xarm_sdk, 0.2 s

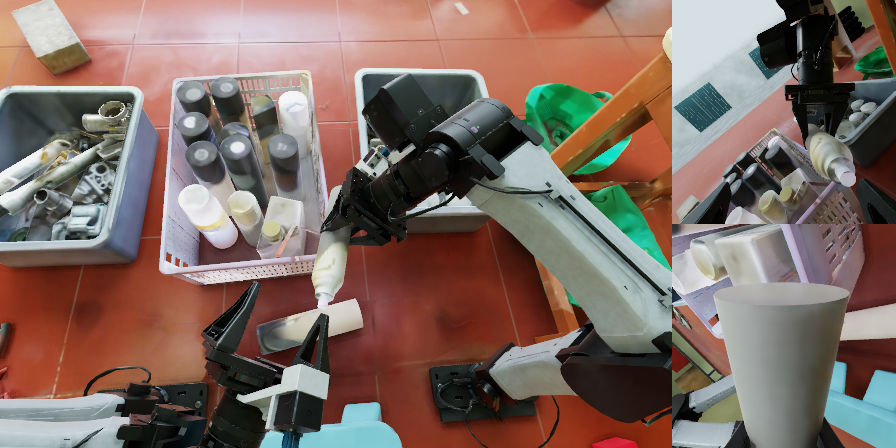R 226 -32 258, -15 63 -77, -36 -76 -55, 34. L 110 34 320, 90 -42 6, -32 -76 -57, 93. Camera 45 -1 717, 39 -6 -92, -6 -100 4
right.set_servo_cartesian([226.3, -31.7, 258.4, -144.4, 19.6, -11.8])
right.set_gripper_position(308)
left.set_servo_cartesian([110.2, 33.6, 319.6, -83.7, -55.2, -120.2])
left.set_gripper_position(840)

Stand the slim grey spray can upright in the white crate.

right.set_servo_cartesian([232.8, -22.2, 280.1, -138.8, 18.2, -9.5])
right.set_gripper_position(0)
left.set_servo_cartesian([115.0, 13.6, 304.3, -86.1, -49.8, -121.2])
left.set_gripper_position(847)
